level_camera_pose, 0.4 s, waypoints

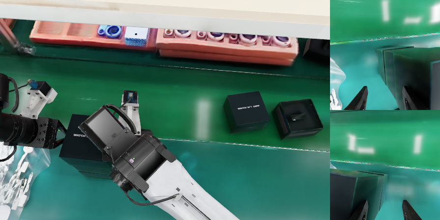R -91 572 218, -17 83 53, 98 19 3, 51. L -265 586 229, 36 90 23, 93 -32 -19, 52. Camera 769, 0 89 46, 100 0 0
R477643305483583553598519503051 L434647307536590523593468481052

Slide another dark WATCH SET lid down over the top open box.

R469642304467579552594533510052 L441647305543588518590460480052
